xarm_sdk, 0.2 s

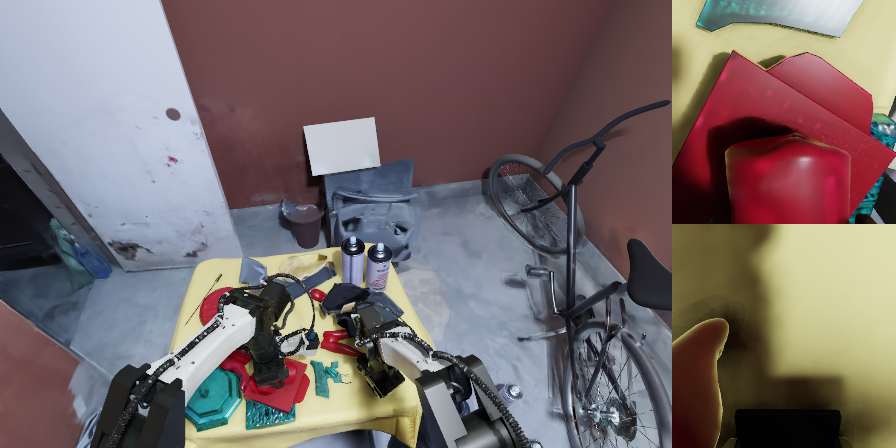R 229 -161 13, 0 0 -100, -86 -50 0, 41. L 249 77 86, -13 -12 -98, -97 -20 15, 60. Camera -63 -48 889, 69 -4 -72, -8 -100 -2
right.set_servo_cartesian([229.2, -160.5, 13.0, 180.0, 0.3, -59.8])
right.set_gripper_position(368)
left.set_servo_cartesian([248.9, 76.5, 86.4, 171.4, -5.3, -77.6])
left.set_gripper_position(546)

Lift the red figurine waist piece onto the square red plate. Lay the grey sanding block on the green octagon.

right.set_servo_cartesian([228.8, -161.3, 9.0, 180.0, 0.2, -59.7])
right.set_gripper_position(311)
left.set_servo_cartesian([247.9, 77.2, 96.2, 173.4, -7.4, -75.9])
left.set_gripper_position(452)
